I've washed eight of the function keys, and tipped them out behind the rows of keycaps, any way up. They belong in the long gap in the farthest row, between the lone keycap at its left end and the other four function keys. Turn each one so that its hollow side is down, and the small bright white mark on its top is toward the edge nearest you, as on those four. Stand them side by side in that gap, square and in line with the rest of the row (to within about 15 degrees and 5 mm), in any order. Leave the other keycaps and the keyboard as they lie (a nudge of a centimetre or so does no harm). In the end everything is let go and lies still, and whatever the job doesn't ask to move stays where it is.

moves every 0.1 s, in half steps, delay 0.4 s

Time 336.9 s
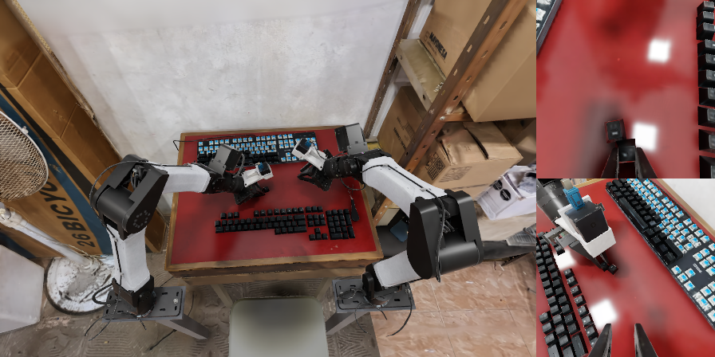C556 R522681376433568531542501591022 L493710377565574518526500403014

L500480500505500497507
L500458500509500494500
L500446502511500494500
L500434500514500491500
L487450486488480502500
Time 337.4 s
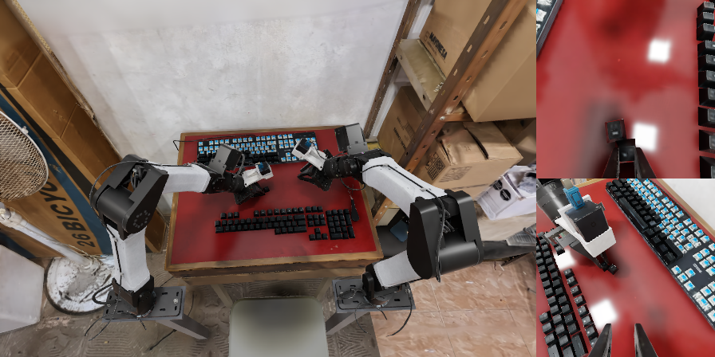C556 R522681376433568531542501591022 L493710377565574518526500403014

L474474473460462516500
L468490464435438530500
L471490461424422538500
L470496455424406546500
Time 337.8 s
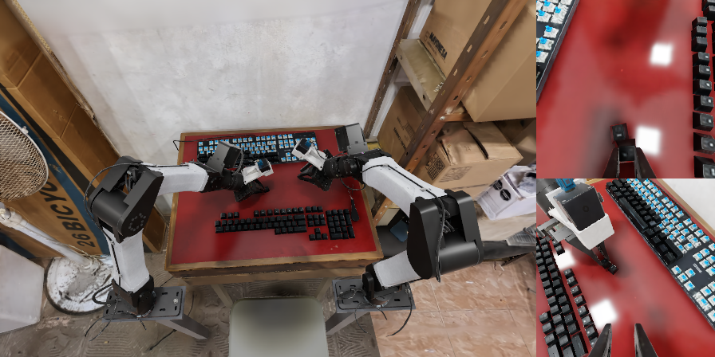C556 R522681376433568531542501591022 L492703377565573521530501405014

L463516448422398555500
L456540444429394564500
L452548445438394568500
L457544452456410562500
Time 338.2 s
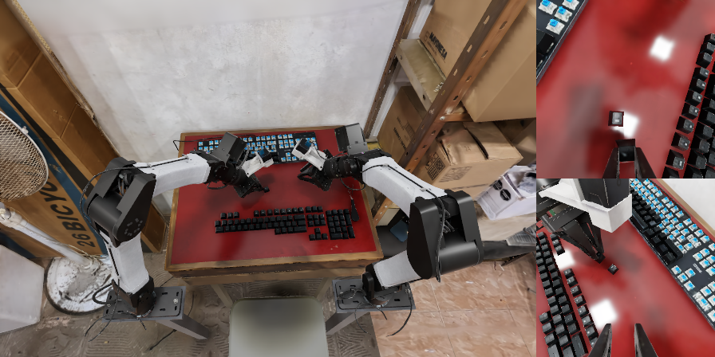C556 R522681376433568531542501591022 L492698376551585517556483419014

L464538463470426553500
L463532471482448541500
L467530476488466531500
L470524482492480522500
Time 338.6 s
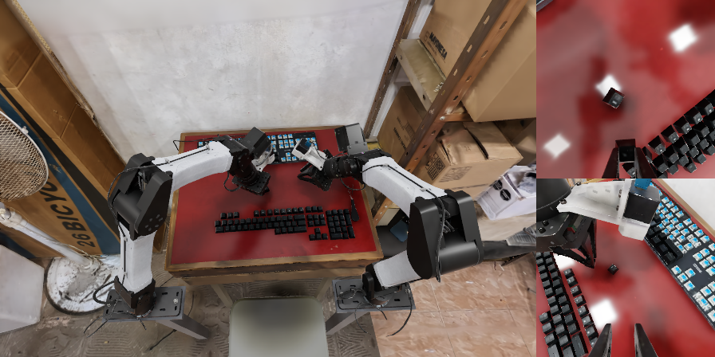C556 R522681376433568531542501591022 L493703371521598506590483459014

L479518486495488515500
L483514489496492511500
L486514491496496511500
L486516491496498511500
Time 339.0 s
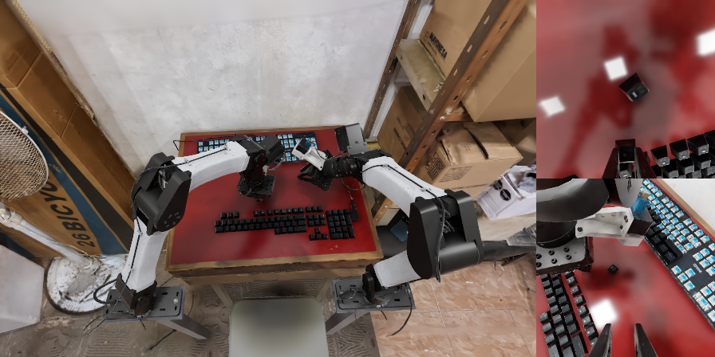C556 R522681376433568531542501591022 L491707368506600502597494478014

L486516491496498511500
L485514489496498511500
L485516489494498511500
L485516489496498511500
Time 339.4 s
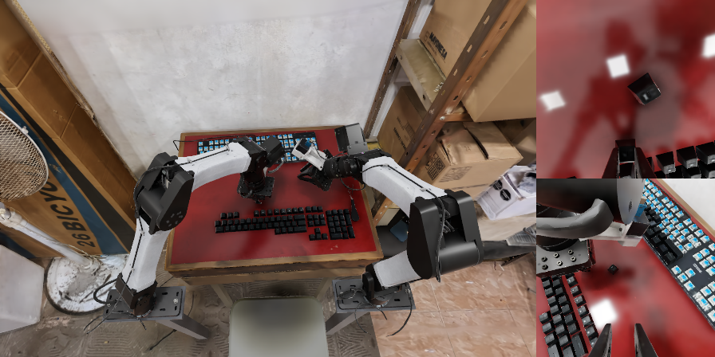C556 R522681376433568531542501591022 L490709368505600501598496481014

L485516489496498509500
L485516489496498509500
L485516489496498509500
L485516489496498509500
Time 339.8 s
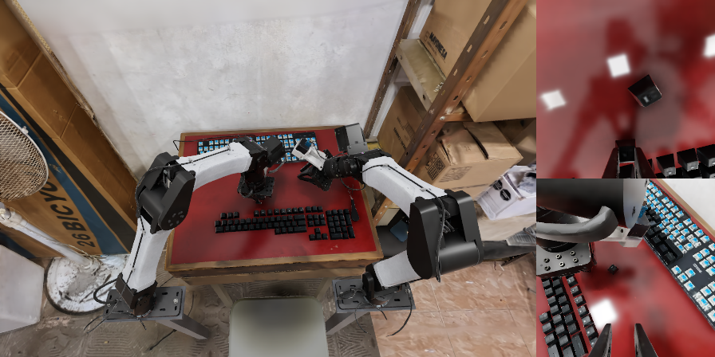C556 R522681376433568531542501591022 L490709369504600501598496481014

L485516489496500509500
L485516489496500509500
L485516489495500507500
L485516489495500507500
L485514489495500507500
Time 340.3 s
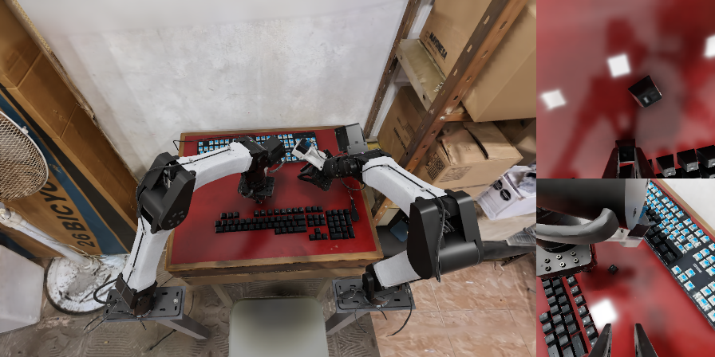C556 R522681376433568531542501591022 L490709369504600501598497481014

L485514489495500507500
L485514489495500507500
L485514489493500507500
L485514489493500506500
L487514488493500506500
L487514488493500506500
L489514488493500506514
L487514488493500506513
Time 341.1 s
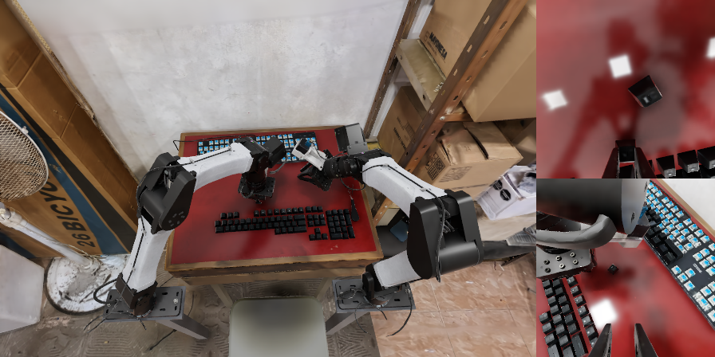C556 R522681376433568531542501591022 L490709369503600502598497481014

L492508491496500503507
L502492498
L502492498
L500492498
L500472500503500495500
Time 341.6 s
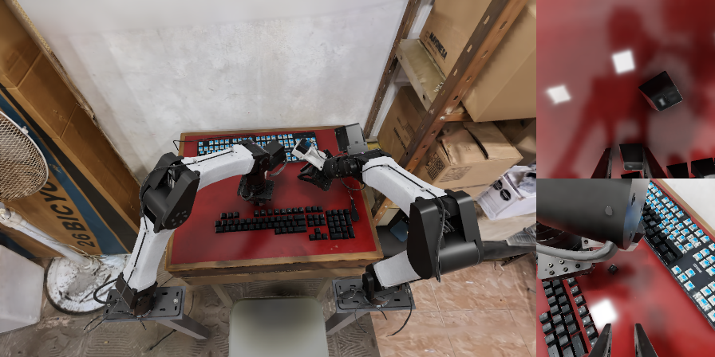C556 R522681376433568531542501591022 L489712367499600499598500481026

L500454500507500493500
L500442500510500490500
L502432502512500487500
R495510497480512494507 L513410516518520470500
R491522496463526487507 L525390534527540452500
R472534502441544473505 L496372540540556437500
R463538510428558460500 L467362548551564428500
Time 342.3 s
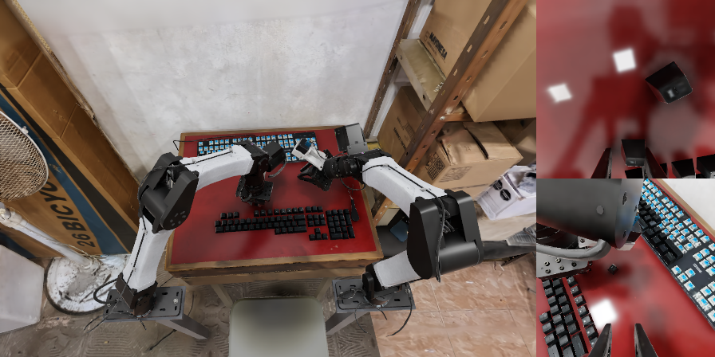C556 R522681376433568531542501591022 L487711365498600497598502481026

R454544514428568448500 L441364543563568430500
R458550513432576437500 L440364547574572432500
R461560510445578430500 L444372544586574441500
R464564514456576425500 L441378541594572450500
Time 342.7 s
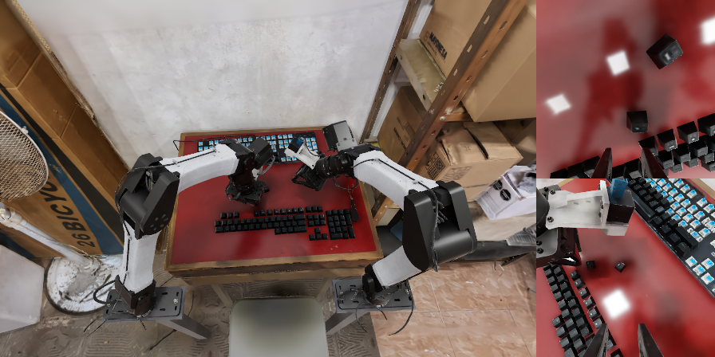C556 R514685376442579521552516584028 L478703364513599501593489465026

R470570514474562436500 L445390538592558461500
R475572517487550448500 L448398537586546470500
R505562505491536459500 L471408537573534477500
R521548502494524469500 L487416535560526484500
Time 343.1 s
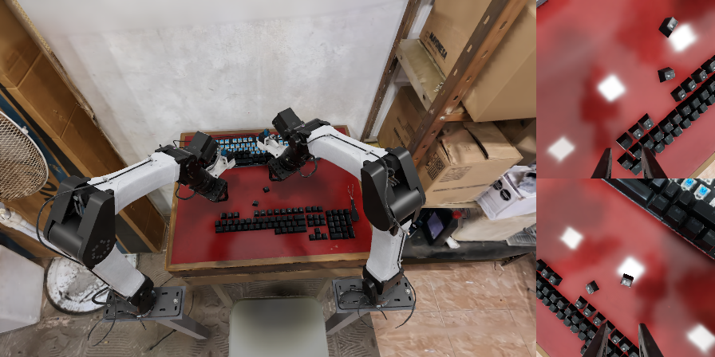C556 R499692380470595508578519560028 L460694364537591516577479440026

R531530500496516478500 L503422534550522486500
R525518503499510484500 L509428533544516487500
R520510506500506488500 L512430530538512488500
R520508506500504488500 L516432529536510486500
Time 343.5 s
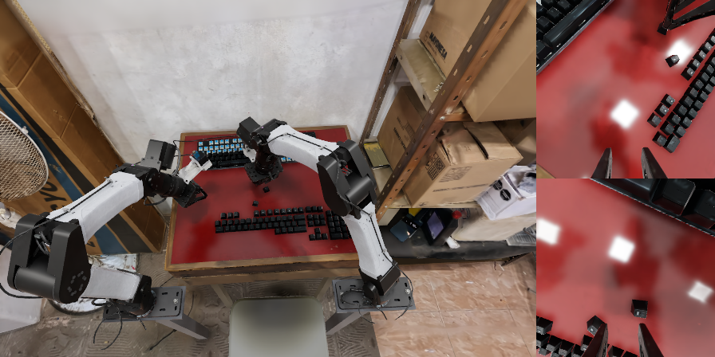C556 R493704380490599504589507544028 L449690365547583530568488427026

R520508506500504490500 L517430531534510487500
R518504507500504490500 L516432529532508487500
R518504507500504490500 L516432529532508487500
R516504507500504492500 L514438528528506488500
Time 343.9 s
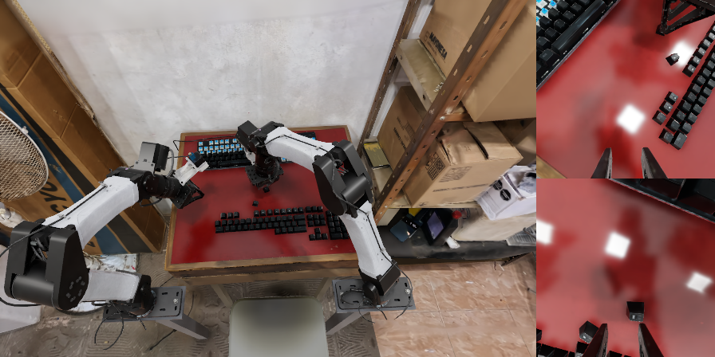C556 R494705380493600503591505542028 L448689365548581533565492425026

R515504505500504492500 L511456524521506492500
R511502502501502494500 L506474517513502495500
R506500501 L504484511508502498500
L502490508
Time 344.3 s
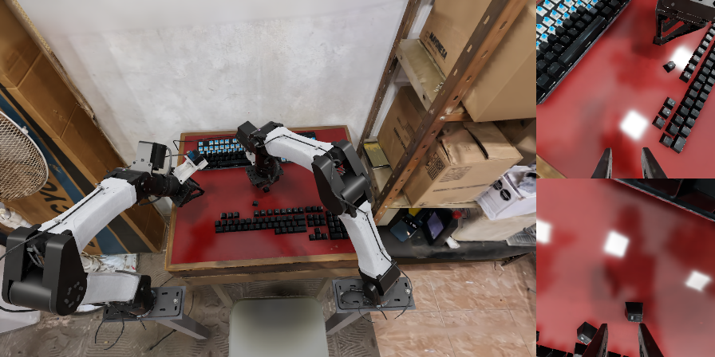C556 R494705380495600503591504542028 L449684367552576538563496422026

L501492504
L500496502
hold
hold
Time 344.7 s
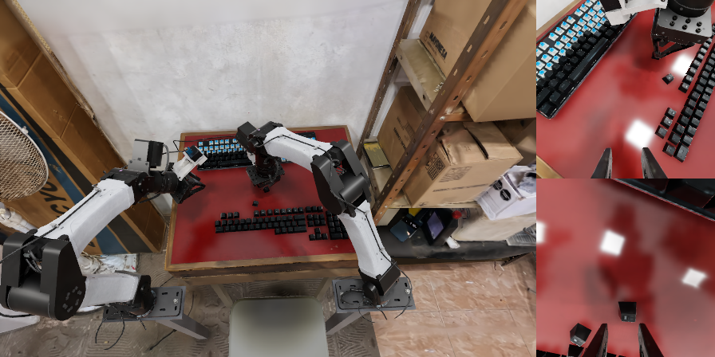C556 R496706380498600503591501541028 L450681369555573541562498421026

hold
R500508502498500500500
R503516504498500498500
R502516502
R502514502
R503512504498500498500
R501514504
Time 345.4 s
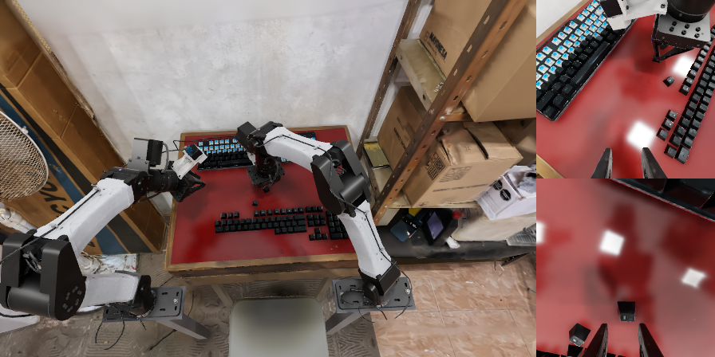C556 R496707380498600502591501541028 L450681369555573542561499421026

R501516504
R502516502498500498500
R502510502
R500508502
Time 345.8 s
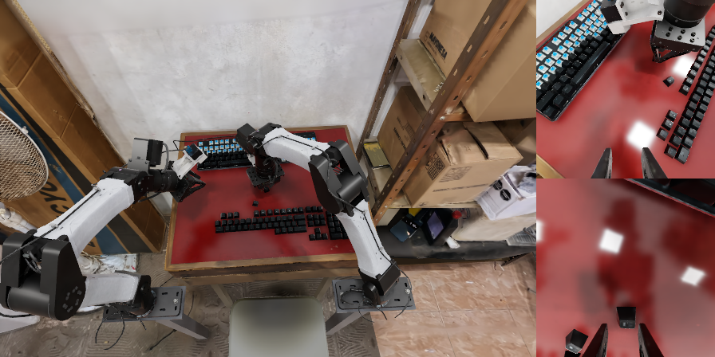C556 R496708380499600502591500541028 L450681369555573542561499421026

R500504502
R500504502
R500504502
R500504502
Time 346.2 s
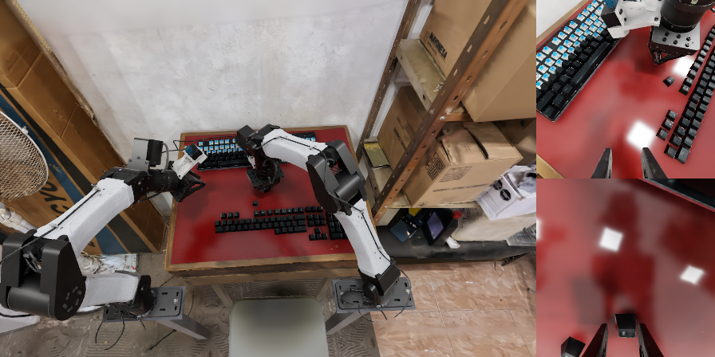C556 R496710380500600501591500541028 L450681369555573542561499421026

R501504504
hold
hold
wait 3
R502502498498500500495
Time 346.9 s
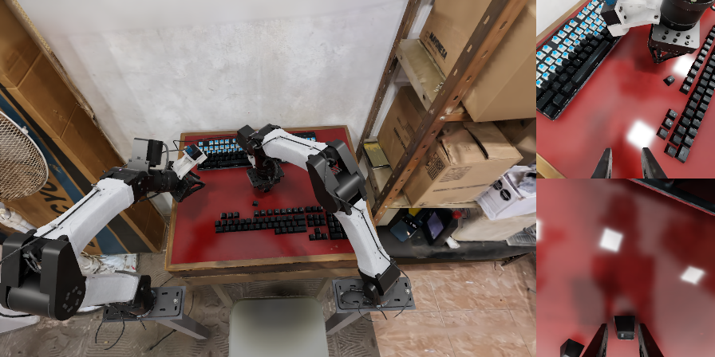C556 R496710381500600501591500540028 L450681369554573542562499421026

R501502496498500500495
R501502496498500500494
R499500496498500500494
R500500498498500500494
R500500498498500500494
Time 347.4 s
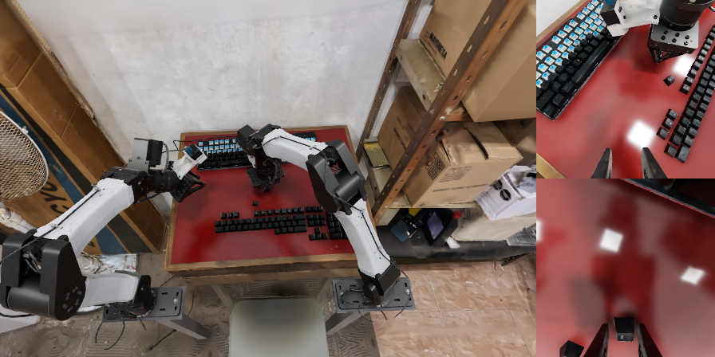C556 R496710381500600501592500540024 L450681369554573542562499421026

R500500498498500500494
R500498498500500500494
R502498498500500500495
R502498500500500500495
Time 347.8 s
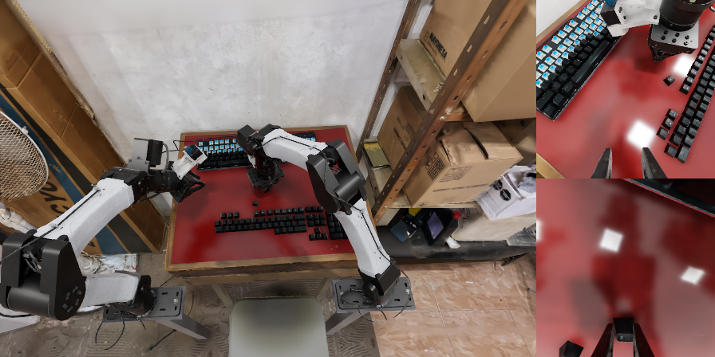C556 R496710381500600501592500540016 L450681369554573542562499421026

R502498498500500500495
R500480498502500502507 L480502492489482506500
R500460500507500505500 L460506484478466513500
R500450500507500507500 L447496480477454517500
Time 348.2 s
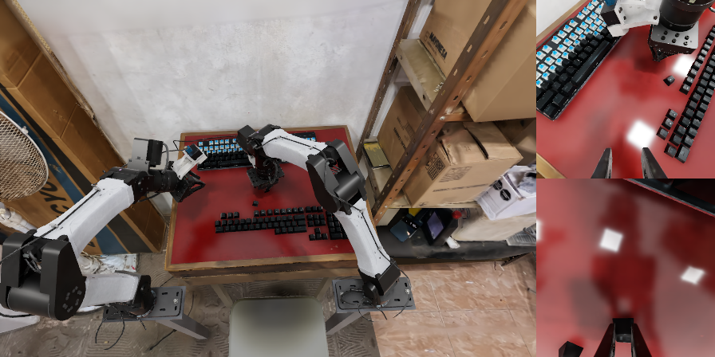C556 R496710381500600501592500540015 L450681369554573542562499421026

R500438500510500508500 L440488478477448519500
R493428493510478508500 L450492478481454516500
R486426482509458506500 L459498482484464513500
R474432463511418504500 L470508486486474509500
R460438447511388502500 L480510490489482506500
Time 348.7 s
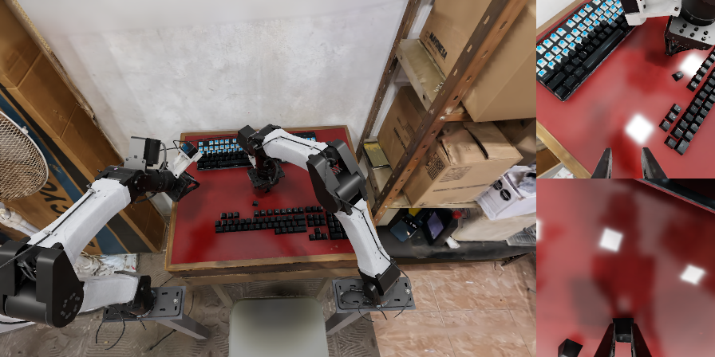C556 R497708380499600502591500541015 L443678367540579546576499435026

R447446433513370503500 L489508494493488504500
R445454430513366503500 L493506495495492503500
R449466431515374503500 L495504497
R444474438515382505500 L498502498
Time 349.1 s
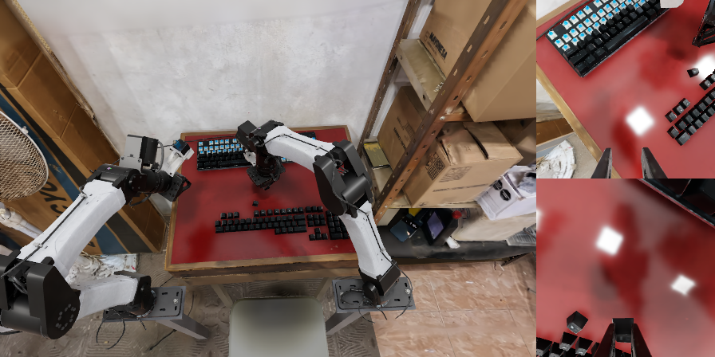C556 R495702377497600503576500565015 L439677366531583546583500444026

R453486449514408507500
R459494459512430508500
R477500476507458507500
R484500491505476505500
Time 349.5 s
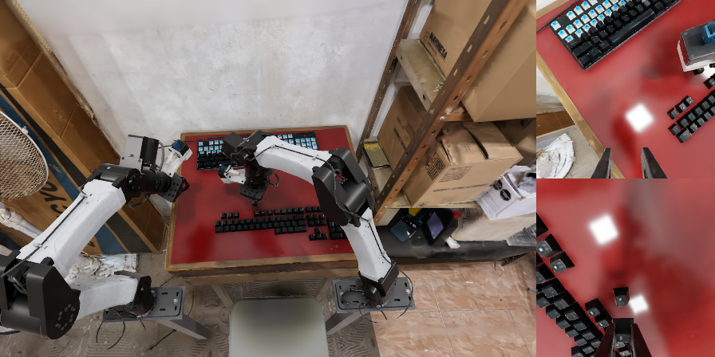C556 R486701364496600503518498598015 L438677365529584545585500447026

R487494499505488505500
R488494500503492505500
R490494500503494504500
R489494498503496504500
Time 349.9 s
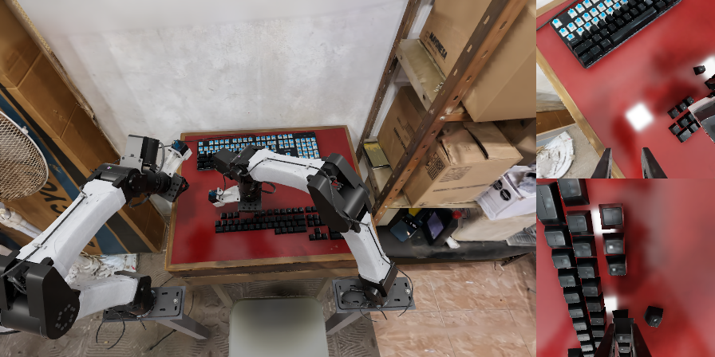C556 R484704359496600502496497600015 L438677365529584545585500447026

R491494498
R491494498
R491494498
R491494498
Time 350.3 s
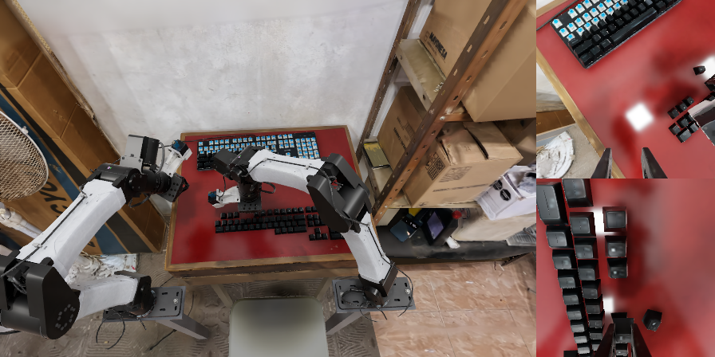C556 R484704360496600503494497600015 L438677365529584545585500447026

R491494498
R493494497
R496494499
R498494500
R500494502
R500494502
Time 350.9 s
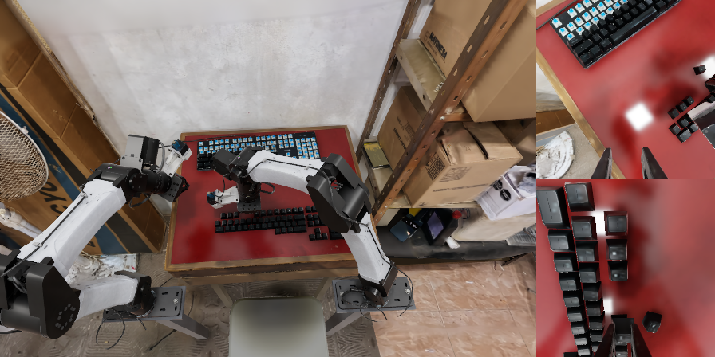C556 R483704359495600503493496600015 L438678365528585545585500447026

R500494502
R500496502
R500496502
R500496500
R500496500
R500496500
R500506500500500498500
R500518498497500496500
R500520498
R500522498497500495500
R502526498497500495500
R502530498494502493500
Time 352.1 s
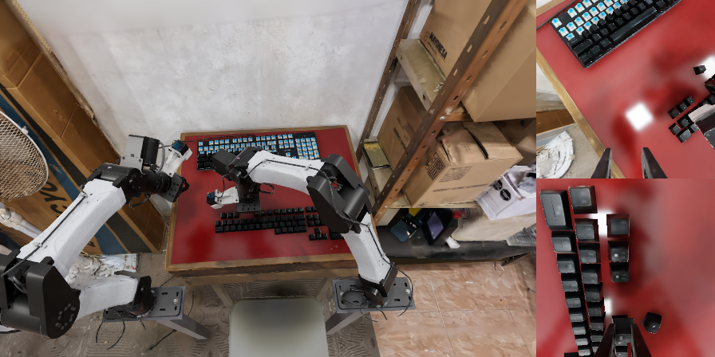C556 R483704359495600504493496600015 L438678365528585545585500447026

R504536497494502493500
R505540497494502491500
R505542497494500489500
R507546494492500489500
R505540497494502491500
R504532497494502493500
R504528497494502493500
R504528497494502493500
R504528497494502493500
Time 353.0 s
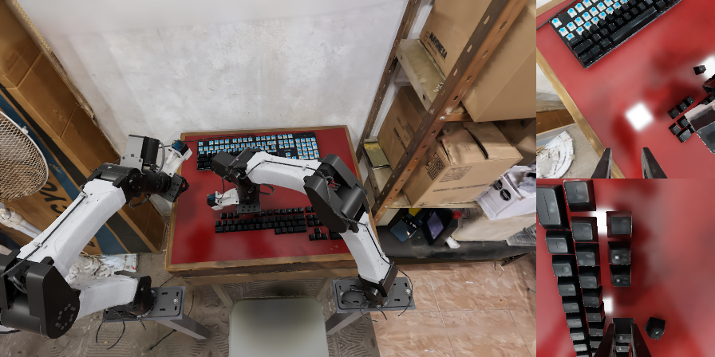C556 R483707359496600502493497600015 L438678365528585545585500447026

R504528497494500493500
R502522498497500495500
R500510500
hold
hold
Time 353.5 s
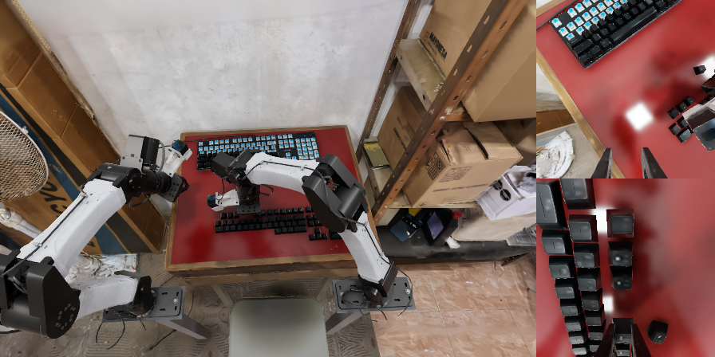C556 R483709359498600501493499600015 L438678365528585545585500447026

hold
hold
hold
hold
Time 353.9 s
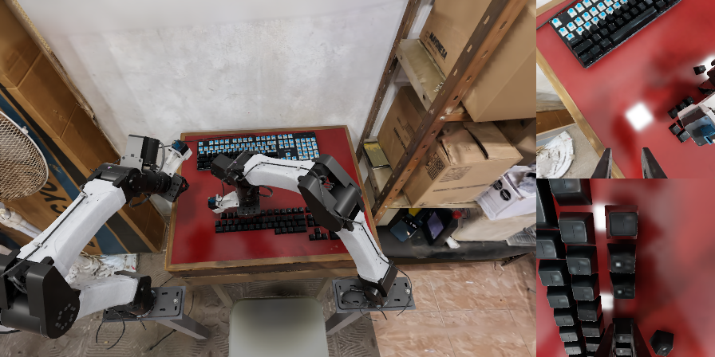C556 R483710359499600501493499600015 L438678365528585545585500447026

hold
R502500500500500500514
R502500500500500500506
hold
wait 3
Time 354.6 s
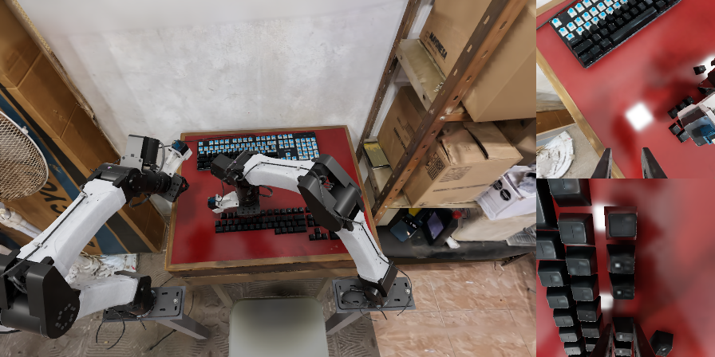C556 R483710359499600501493499600023 L438678365528585545585500447026

hold
R500480500503500504500
R500462502506502507500
R501452504506502509500
R501440504509502512500
R502438508506526511509
R506444511504550507509
R510456516499588506506
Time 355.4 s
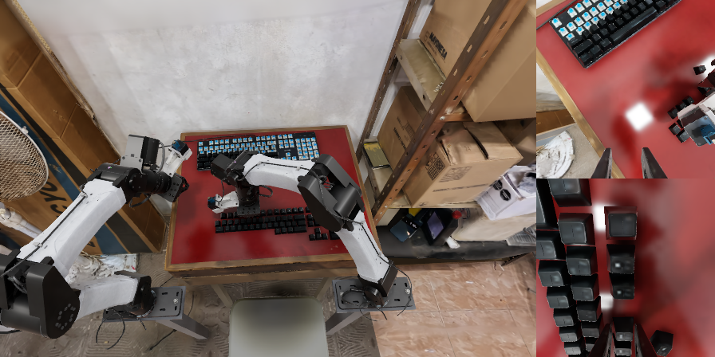C556 R483708359498600501493498600022 L438678365528585545585500447026

R509458523498616509500
R510460531498640511500
R511464532498650511500
R509468533498662511500
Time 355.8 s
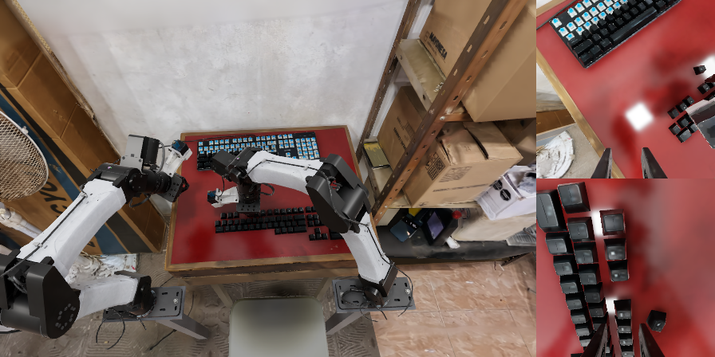C556 R484704359497600502510498599030 L438678365528585545585500447026

R506472531496668511500
R506480531497666513500
R506488531496660511500
R503498526498632511500
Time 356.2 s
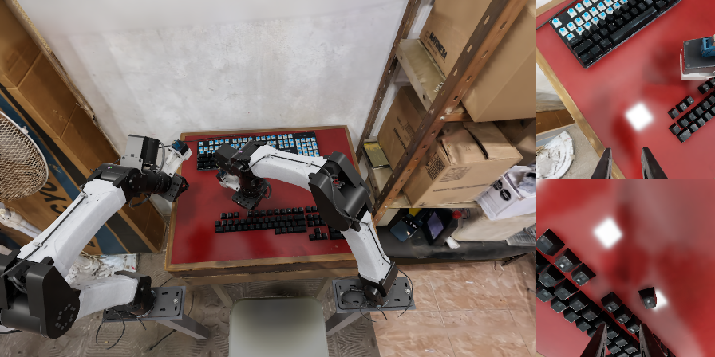C556 R486702362497600503570500571030 L438678365528585545585500447026

R501506524498608511500
R498516519499572506500
R499526515498544502500
R500530508498524498500
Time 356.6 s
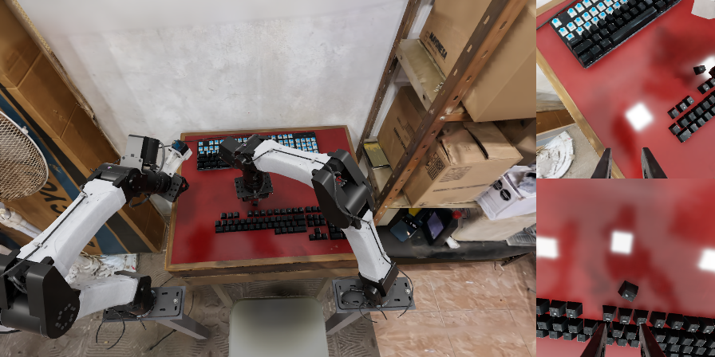C556 R488701365496600504600504497030 L438678365529585545585500447026

R501528506498514498500
R500516508500510500500
R500508508500506502500
R500506508
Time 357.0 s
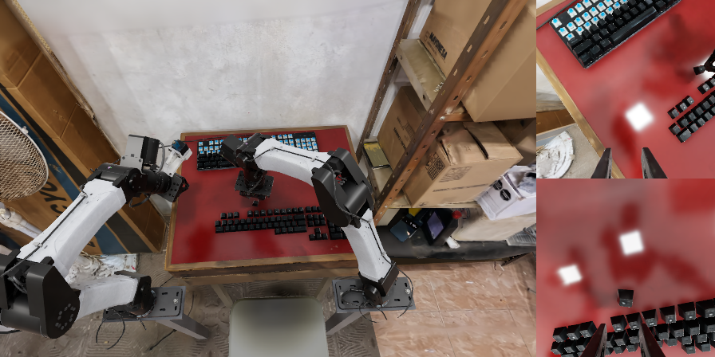C556 R488703366497600504597504476030 L438678365529585545585500447026

R499506506
R499506506
R499506506
R501506506
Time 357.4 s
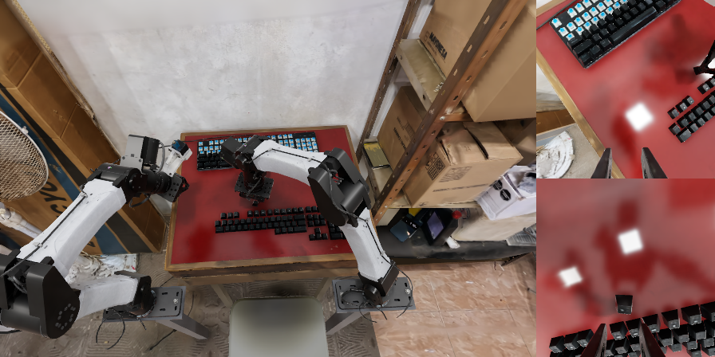C556 R488704367497600503596504473030 L438678365529585545585500447026

R501506504
R502504502
R500502500
hold
hold
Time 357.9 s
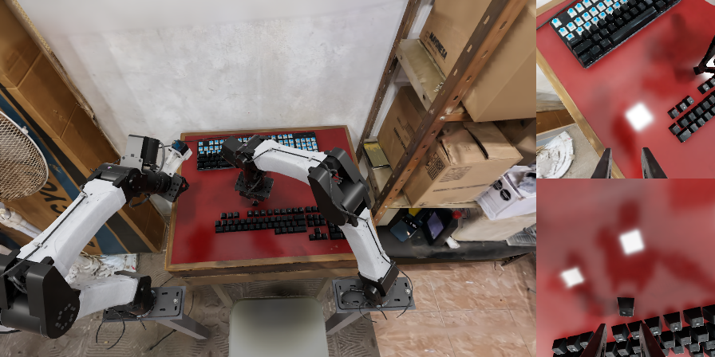C556 R488704367496600503596505472030 L438678365529585545585500447026

hold
R500482500503500504500
R500462500507500507500
R500450500508500509500
R496436503511500512500
R491450508510500510500
R489476508505500505500
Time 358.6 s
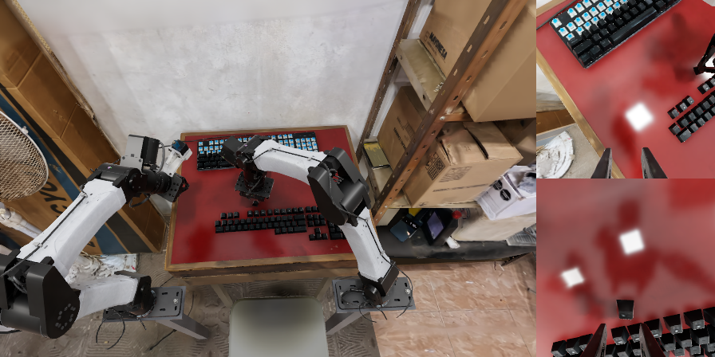C556 R488705367497600503596504472030 L438678365529585545585500447026

R495502503500500500500
R500516500497500496500
R500518500
R498514500497500496500
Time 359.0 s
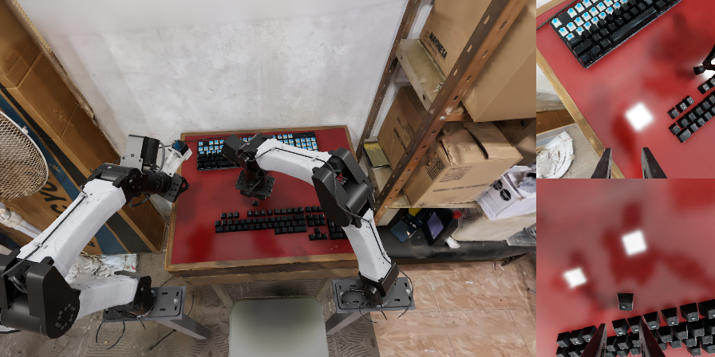C556 R488702367494600505596507472030 L438678365529585545585500447026

R496504503
R496498503
R495492503
R495488503
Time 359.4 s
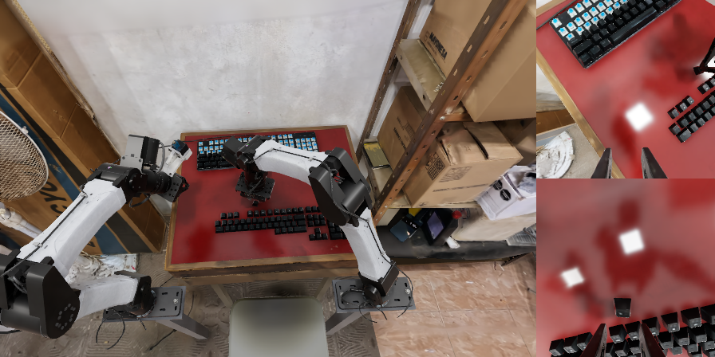C556 R488705367497600503596504472030 L438678365529585545585500447026

R495488503
R495488503
R495488503
R496490503
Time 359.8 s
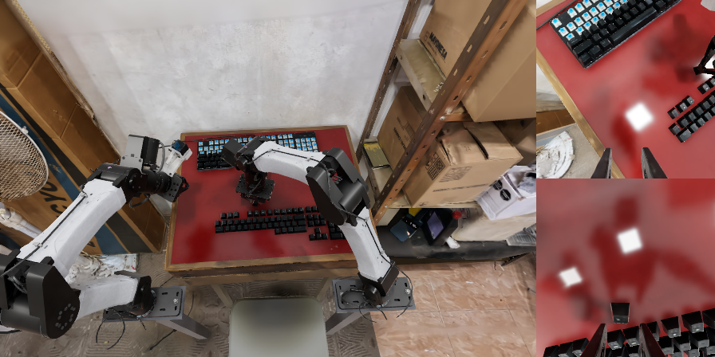C556 R488706367498600502596503472030 L438678365529585545585500447026

R500494500
hold
hold
hold
hold
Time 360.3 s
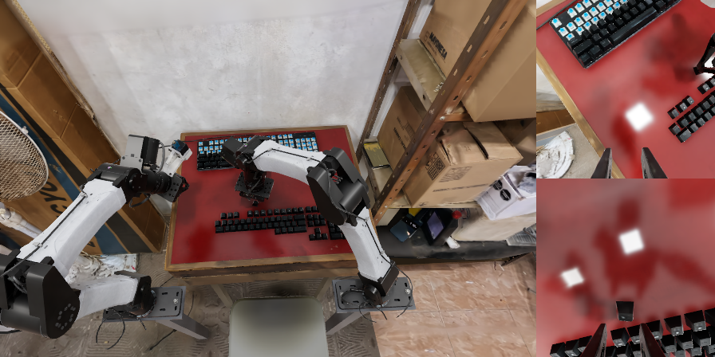C556 R488705367497600503596504472030 L438678365529585545585500447026

hold
R498508500500500498500
R498518500
R500520500497500496500
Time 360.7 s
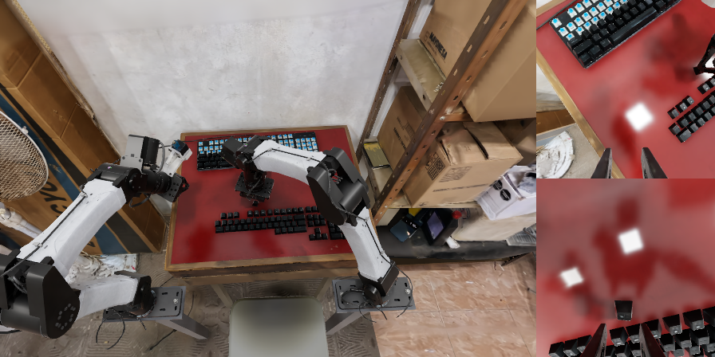C556 R488705367497600502596503471030 L438678365529585545585500447026

R500522502
R500524502
R500522502497500496500
R498522502
R498526500497500496500
R498522500
R498516502
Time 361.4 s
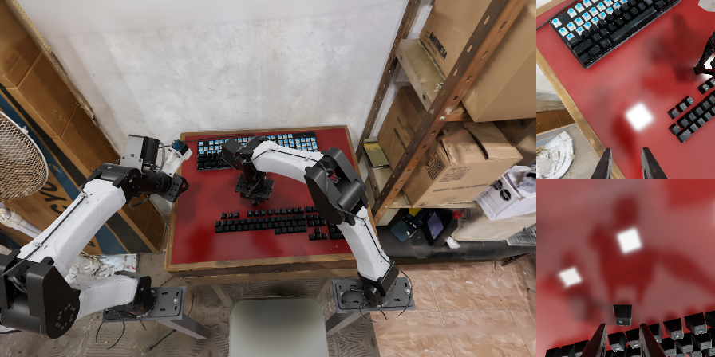C556 R488707367498600501596502471030 L438678365529585545585500447026

R498510502
R498510502
R498510502
R498510502
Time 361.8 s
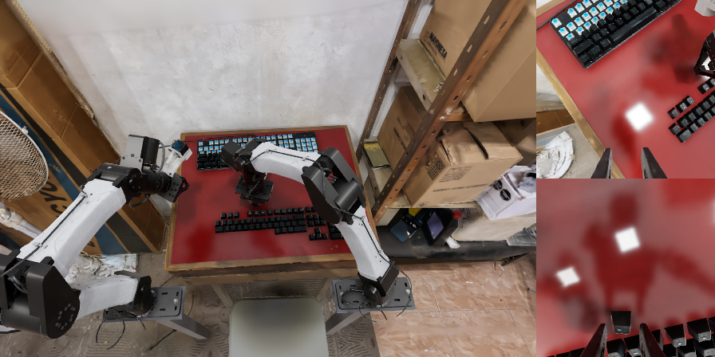C556 R488709367500600500596500471030 L438678365529585545585500447026

R498508502
R498506502
R498502502
hold
hold
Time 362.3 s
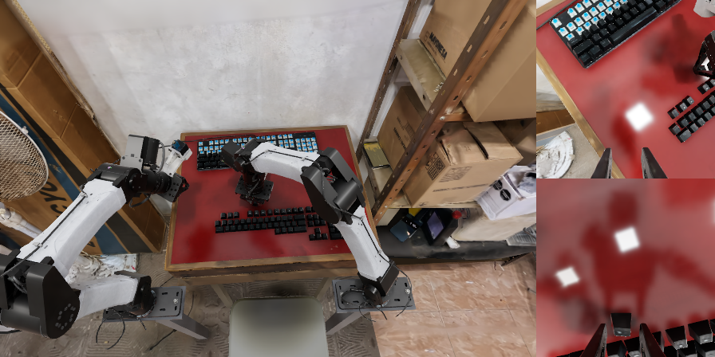C556 R488710367500600500596500471030 L438678365529585545585500447026

hold
hold
hold
R500500500500500498495
